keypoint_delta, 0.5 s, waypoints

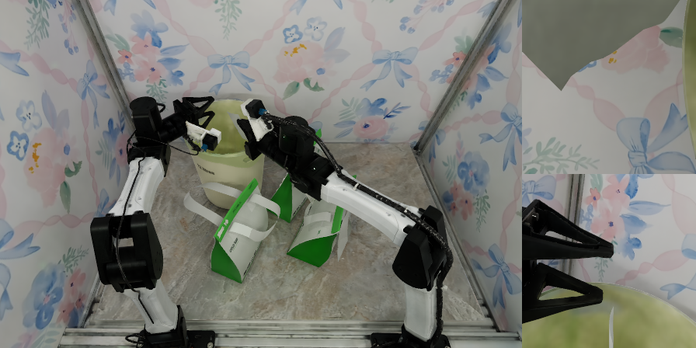R -49 498 579, -69 1 72, 71 -18 68, 0. L -140 507 654, 72 0 70, -10 99 10, 45. Camera 899, 0 77 64, 100 0 0

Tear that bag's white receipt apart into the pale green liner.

R501501501505479505491521492 L498499424485511510476501525
